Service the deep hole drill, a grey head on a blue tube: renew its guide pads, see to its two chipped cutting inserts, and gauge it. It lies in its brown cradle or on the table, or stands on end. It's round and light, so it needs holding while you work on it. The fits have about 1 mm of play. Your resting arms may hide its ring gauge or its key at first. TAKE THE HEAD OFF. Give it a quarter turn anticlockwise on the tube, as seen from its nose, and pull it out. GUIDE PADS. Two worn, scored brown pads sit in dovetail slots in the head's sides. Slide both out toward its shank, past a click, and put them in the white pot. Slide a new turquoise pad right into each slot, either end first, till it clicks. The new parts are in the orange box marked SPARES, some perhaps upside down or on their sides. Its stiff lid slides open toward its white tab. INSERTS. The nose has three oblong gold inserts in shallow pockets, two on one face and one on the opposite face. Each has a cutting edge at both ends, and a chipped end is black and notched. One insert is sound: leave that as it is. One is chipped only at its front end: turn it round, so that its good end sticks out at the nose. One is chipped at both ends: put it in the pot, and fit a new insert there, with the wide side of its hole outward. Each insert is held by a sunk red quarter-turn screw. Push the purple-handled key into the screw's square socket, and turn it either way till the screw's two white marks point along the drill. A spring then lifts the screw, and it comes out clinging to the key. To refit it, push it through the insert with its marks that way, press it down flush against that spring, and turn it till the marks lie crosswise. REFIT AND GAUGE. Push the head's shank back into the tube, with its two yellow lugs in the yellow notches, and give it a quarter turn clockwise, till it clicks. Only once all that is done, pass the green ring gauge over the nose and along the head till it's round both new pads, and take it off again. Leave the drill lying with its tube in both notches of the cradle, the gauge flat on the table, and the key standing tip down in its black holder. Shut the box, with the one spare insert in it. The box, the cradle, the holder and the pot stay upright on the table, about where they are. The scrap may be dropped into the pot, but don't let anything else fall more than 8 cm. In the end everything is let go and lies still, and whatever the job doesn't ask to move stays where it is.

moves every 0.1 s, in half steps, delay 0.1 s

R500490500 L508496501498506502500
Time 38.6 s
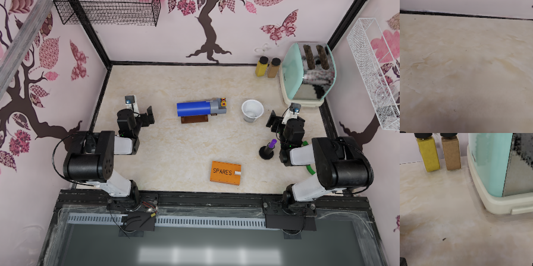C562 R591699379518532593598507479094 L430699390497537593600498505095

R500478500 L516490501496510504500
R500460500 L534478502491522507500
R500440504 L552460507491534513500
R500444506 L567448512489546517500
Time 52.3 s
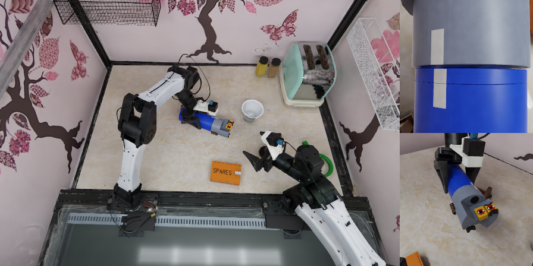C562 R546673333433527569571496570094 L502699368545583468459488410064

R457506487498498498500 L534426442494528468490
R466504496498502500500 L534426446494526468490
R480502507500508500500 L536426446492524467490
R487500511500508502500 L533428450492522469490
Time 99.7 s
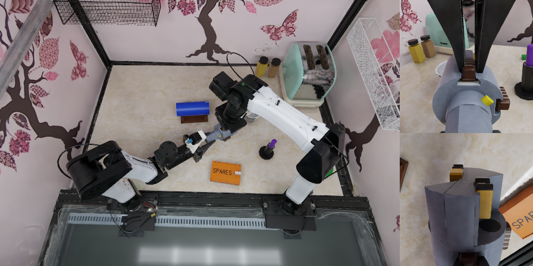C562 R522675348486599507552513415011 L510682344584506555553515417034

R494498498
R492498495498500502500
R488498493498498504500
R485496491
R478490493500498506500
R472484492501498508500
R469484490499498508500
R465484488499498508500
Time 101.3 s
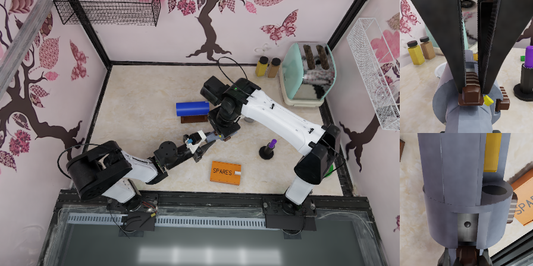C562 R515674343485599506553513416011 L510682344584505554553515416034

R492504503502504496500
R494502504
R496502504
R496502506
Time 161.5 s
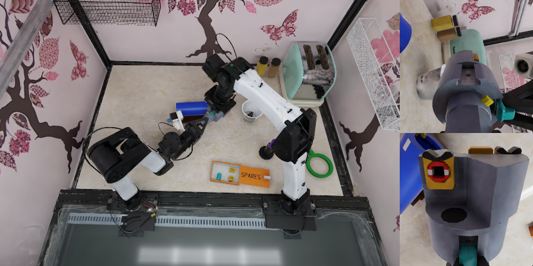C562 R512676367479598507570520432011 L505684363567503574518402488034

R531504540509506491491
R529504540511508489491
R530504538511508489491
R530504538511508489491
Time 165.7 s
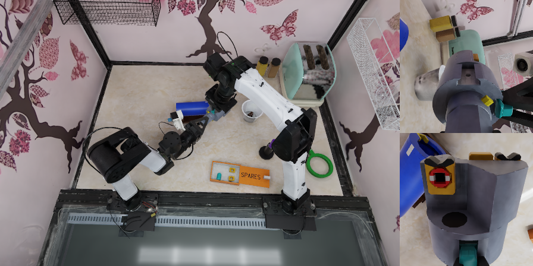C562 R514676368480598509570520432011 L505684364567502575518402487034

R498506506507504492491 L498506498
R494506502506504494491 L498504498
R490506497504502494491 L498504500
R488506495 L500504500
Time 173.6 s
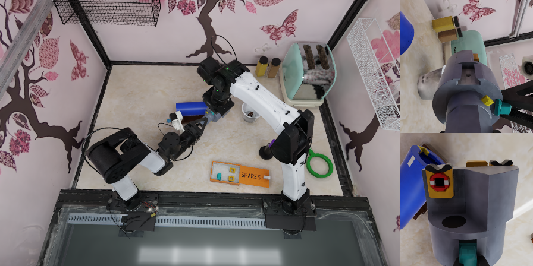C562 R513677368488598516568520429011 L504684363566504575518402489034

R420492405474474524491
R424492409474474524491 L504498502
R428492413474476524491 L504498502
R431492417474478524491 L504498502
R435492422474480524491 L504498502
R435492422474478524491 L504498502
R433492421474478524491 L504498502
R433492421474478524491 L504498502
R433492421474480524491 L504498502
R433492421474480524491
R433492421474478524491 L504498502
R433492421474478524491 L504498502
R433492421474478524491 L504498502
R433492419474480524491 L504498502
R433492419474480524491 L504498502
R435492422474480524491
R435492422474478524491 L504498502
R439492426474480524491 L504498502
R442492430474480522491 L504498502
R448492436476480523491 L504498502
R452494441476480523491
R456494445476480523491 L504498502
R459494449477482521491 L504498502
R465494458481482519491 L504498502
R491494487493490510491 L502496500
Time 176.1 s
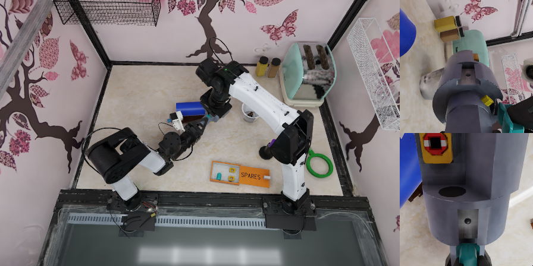C562 R508676362480598507570519431011 L504686363566506575521403490034

R510496507 L502480500507502492490
R519496517 L502474500509502491490
R525498522504500496491 L502474500509502491490
R523500520504500494491 L502474500507500490490
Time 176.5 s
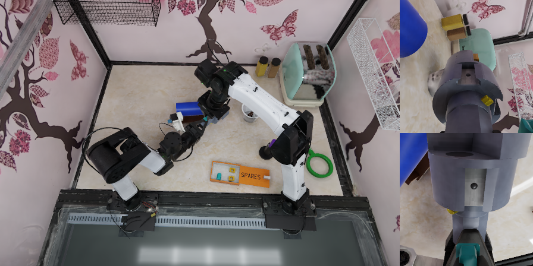C562 R506676361476597503571520433011 L504687363566508575522403491034

R521500519504500494491 L502478500507500492490
R519500519506500494491 L500484500504500494490
R517500519506500494491 L500490502
R517500519506500494491 L500496500
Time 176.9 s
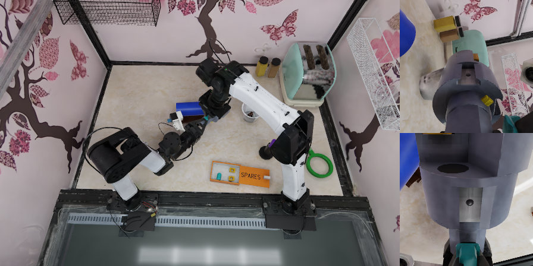C562 R507676361476597503571520432011 L504685364566504575519403488034

R517500519506500494491
R517500519506500496491
R517500519506500494491
R515500517504500496491
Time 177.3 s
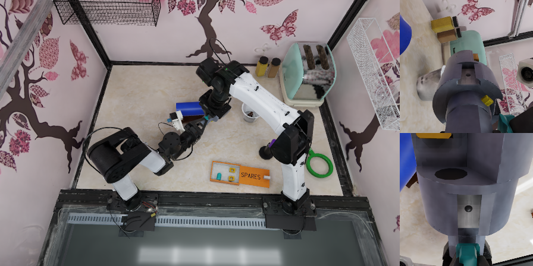C562 R507676362477597504571520433011 L504684364566503575519403487034

R509500511
R504500504
hold
hold
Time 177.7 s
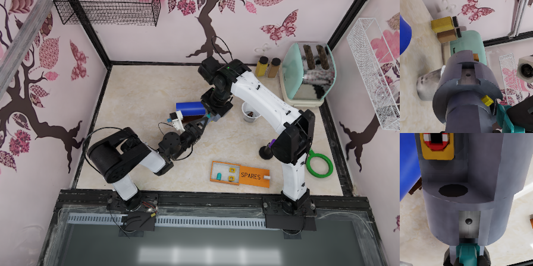C562 R509676363478597506571520433011 L504684364566503575519403487034

hold
R492500493
R487500487500498500491
R485500483
R483500481
R483500479498500502491
R485500481
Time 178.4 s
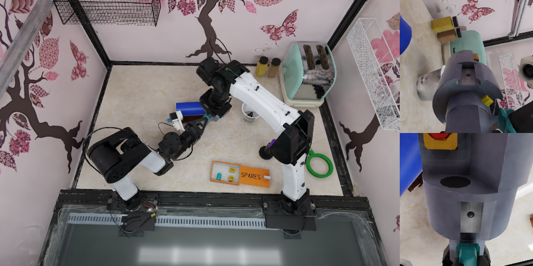C562 R508676362478597506573520434011 L504684364566503575519403488034

R485500481496502502491
R485500479
R483500477
R481498477
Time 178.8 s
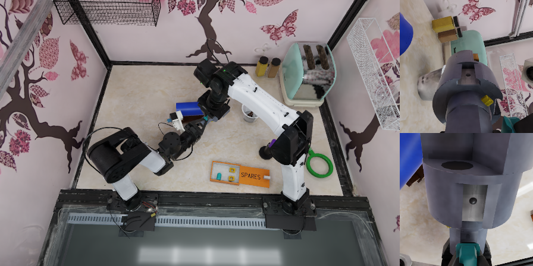C562 R506676361478597505573520435011 L504685364566503575519403488034

R483498477496502504491
R483498477
R485498477
R484498475496502504491
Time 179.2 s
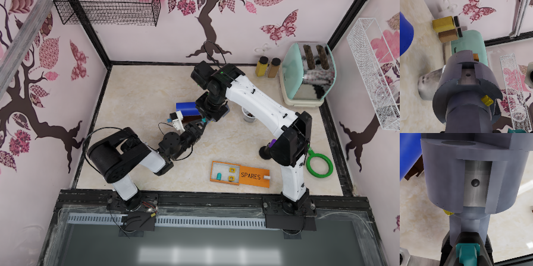C562 R504676358478597505573520435011 L504685364566504575519403488034

R484498475494500504491
R486498473494502504491
R484498473494502504491
R482498473494502504491
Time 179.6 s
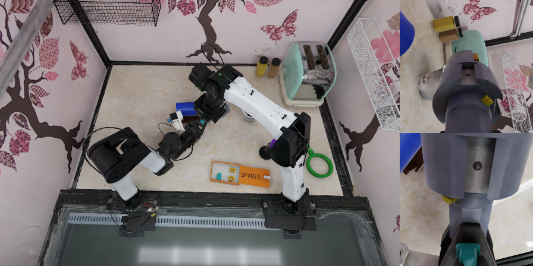C562 R503676357478597504574520435011 L504685364566504575519403488034

R484498475496500504491
R485498477496500504491 L500494500
R484498475496498504491 L500494500
R484498475496498504491 L500494500
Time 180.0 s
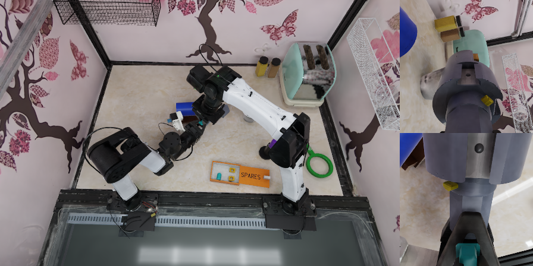C562 R501675355478597504574520436011 L504685364566505575520403489034

R487498477496498504491 L500492500
R489498481496500504491 L500494500
R497498490496502504491 L500494500
R502498496496504504491 L500494500
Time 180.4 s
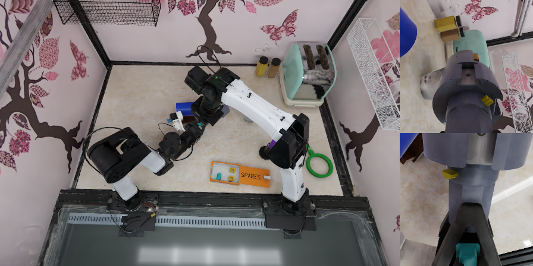C562 R500675354477597503575520437011 L504685364566505575520403489034

R506498500496506504491 L500494500
R508498501496506504491 L500494500
R506498500496506504491 L500494500
R504500498496506502491
R502500496496504502491
R500500496
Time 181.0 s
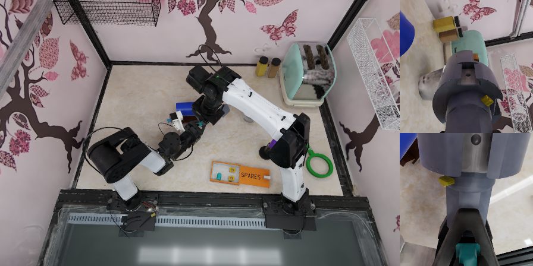C562 R501675354477597503574519436011 L504685364566504575519403488034

R500500496
hold
hold
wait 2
R500500496
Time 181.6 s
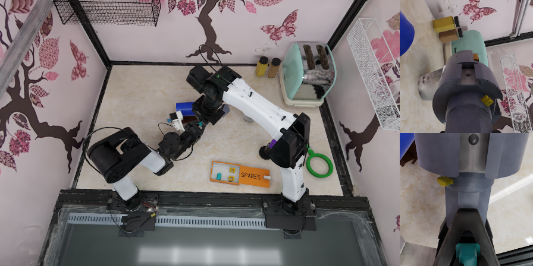C562 R501675354477597502573519435011 L504685364566504575519402488034

R500500496
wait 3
R502502500
hold
R504502504
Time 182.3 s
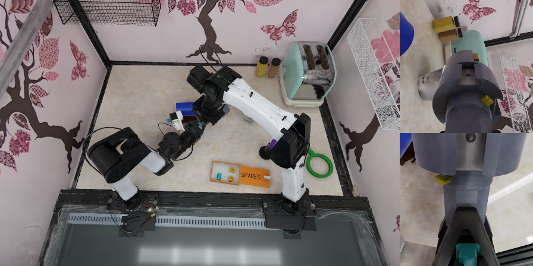C562 R501675354476597502573519434011 L504685364566504575519402488034

R504502506502502500491
R505502508
R507502509
R507502512502502498491
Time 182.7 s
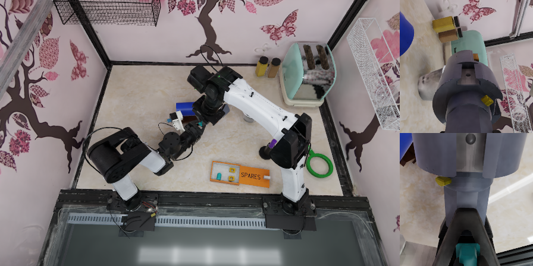C562 R501675354476597502573520434011 L504685364566504575519402488034

R509504513
R509504513504502496491
R509504513
R509504513504500496491
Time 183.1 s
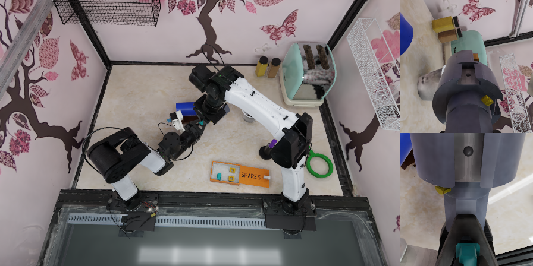C562 R502675355476597503572520433011 L504684364566503575519402488034

R511504515504502494491
R513504515504502494491
R513504515504500494491
R511504515506500494491
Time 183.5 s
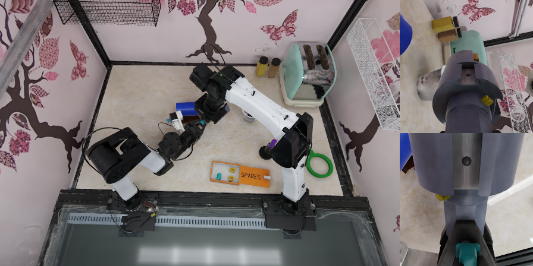C562 R503675356476597504571520433011 L504684364566503575518402488034

R511504517506500494491
R511504515506500494491
R511504515504500496491 L500504500
R511506515504500496491
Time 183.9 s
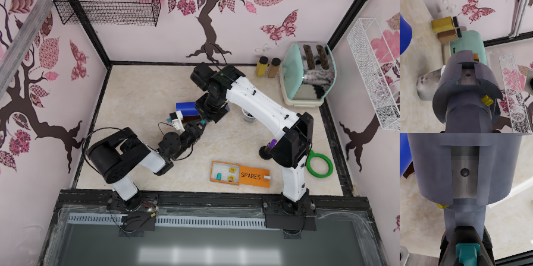C562 R504675357477597505571520432011 L504684364566503575518402488034

R511504515506500496491
R511504515506498496491
R509500517506498496491
R509500519508498497491
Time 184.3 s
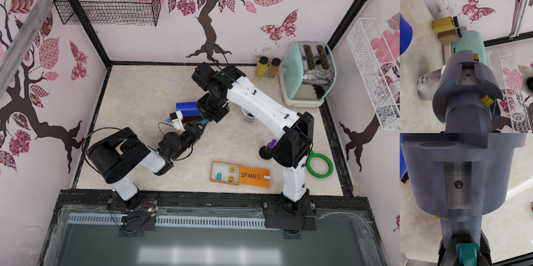C562 R505676358478597505570519431011 L504684364566503575519402488034

R509500519508498497491
R509500519508498497491
R509500519508498497491
R509500519506500496491
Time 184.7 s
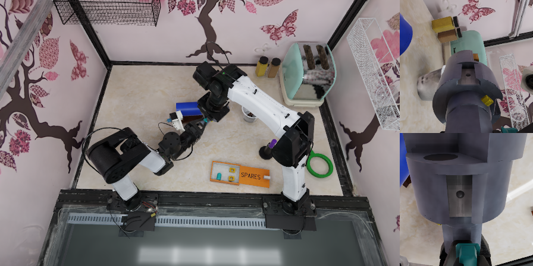C562 R506676359479598506570519431011 L504684364566503575519402488034

R509500517506500496491
R509500517506498496491
R509500517508498497491
R509500519508498497491
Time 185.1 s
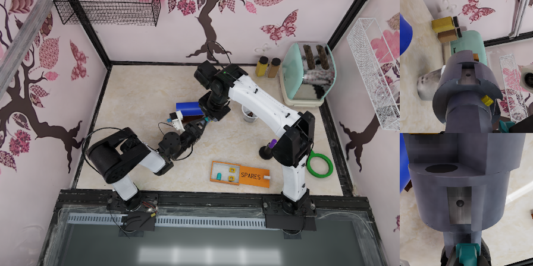C562 R507676360479598507569520431011 L504684364566503575519402488034

R509502519508498497491
R507500516506498496491
R507500514506498496491
R505500512506498496491
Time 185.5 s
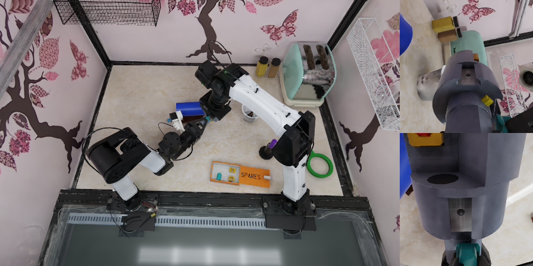C562 R508677361480598508569520431011 L504684364566503575519402488034

R503500512506498496491
R503498510506498496491
R503500510506498496491
R501498510
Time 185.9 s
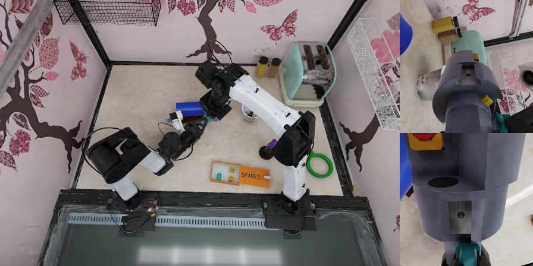C562 R508677362481598509569520431011 L504684364566503575519402488034

R499498508
R500498506
R498498504
R496498504
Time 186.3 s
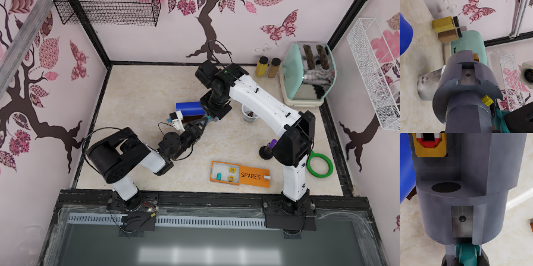C562 R509677363482598510570520432011 L504684364566503575519402488034

hold
hold
hold
R500504500
